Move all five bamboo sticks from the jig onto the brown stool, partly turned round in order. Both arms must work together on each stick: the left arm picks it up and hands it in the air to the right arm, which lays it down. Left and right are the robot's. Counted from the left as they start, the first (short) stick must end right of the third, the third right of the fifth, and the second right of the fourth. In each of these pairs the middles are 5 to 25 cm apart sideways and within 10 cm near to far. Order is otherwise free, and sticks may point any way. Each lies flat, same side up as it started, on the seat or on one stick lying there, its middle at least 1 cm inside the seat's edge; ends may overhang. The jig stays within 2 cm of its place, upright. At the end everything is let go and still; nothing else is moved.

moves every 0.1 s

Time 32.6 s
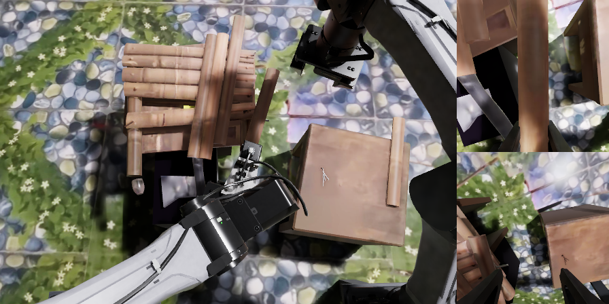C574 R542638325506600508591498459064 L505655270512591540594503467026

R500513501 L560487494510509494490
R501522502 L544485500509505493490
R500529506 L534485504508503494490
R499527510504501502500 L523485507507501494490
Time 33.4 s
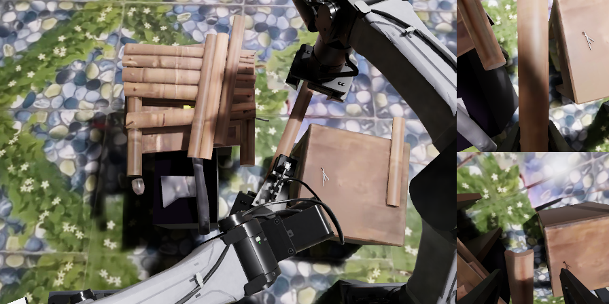C574 R543650323507600504591495460064 L515656267516589543592503460026

R499502510505501502500 L515486508505501495490
R500500509504501502500 L513488507505501496490
R500500508504501502500 L508493504503501498490
R501500507504501502500 L504497501
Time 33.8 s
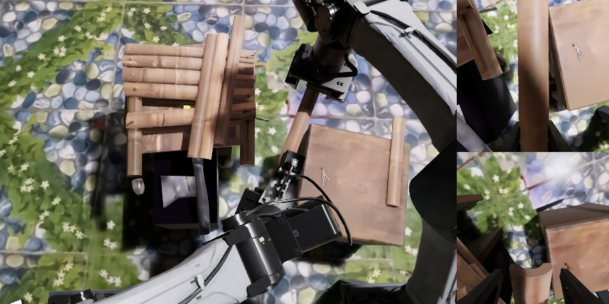C574 R542651324507600505591496460064 L519652269520586546592500460026

R500500507504501502500
R500499506503500502500
R500496506503500502500
R500496503
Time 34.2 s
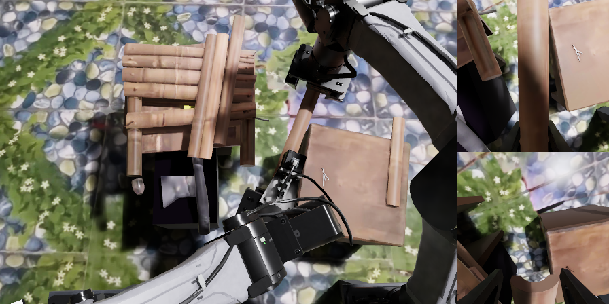C574 R542652325506600506591497460064 L519652269520586546592500460026

R499496501
R499496499
R499495499
R499495499
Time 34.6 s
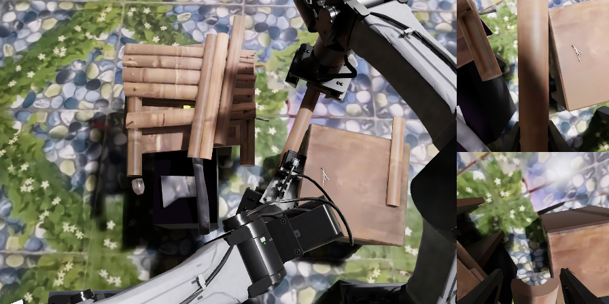C574 R543652326506600507591497460064 L519652269520586546592500460026

R499495499
R500496499
R500498499
hold
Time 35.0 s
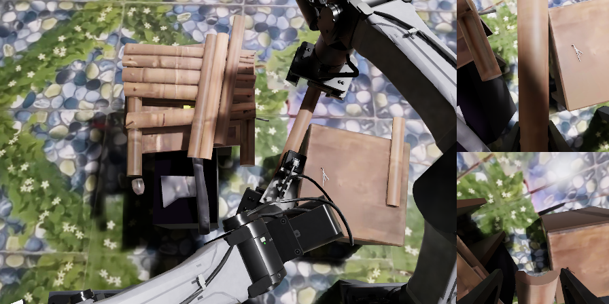C574 R543651326506600508591498460064 L519652269520586546592501460026

hold
hold
R500501500500500500460
R500501500500500500460
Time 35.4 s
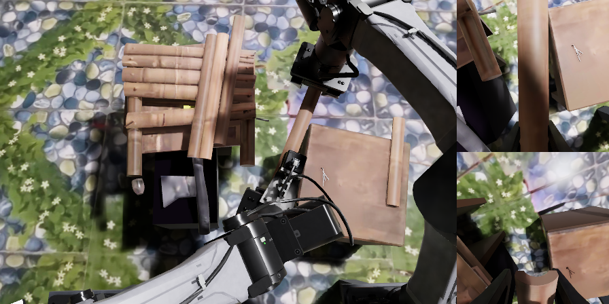C574 R543651326506600508591498460046 L519652269520586546591501460026

R500501500500500500460
R499500500500500500475
R500500501500501500476
R500500500500501500476
R500500501500501500476
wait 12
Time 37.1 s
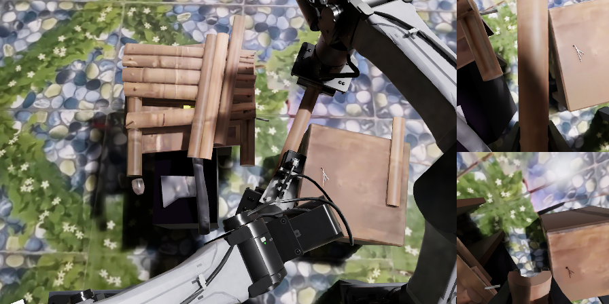C574 R543651325506600508591498460025 L519652269519586547592501460026

L500500500500500499523
L500500500500500499523
L500500500500500499520
R500503498 L497500501
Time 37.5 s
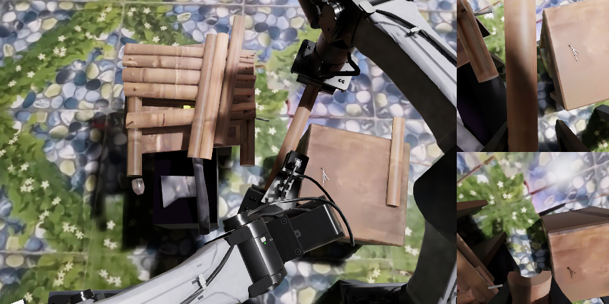C574 R543650326505599509591499458025 L520652268521586546591500458047

R500504497 L496500501
R501504498 L496500501
R502510500 L494493497
R503517502 L492486493
R512528501498498499490 L486478490501497501500
R522539501497497499490 L480470489500496501500
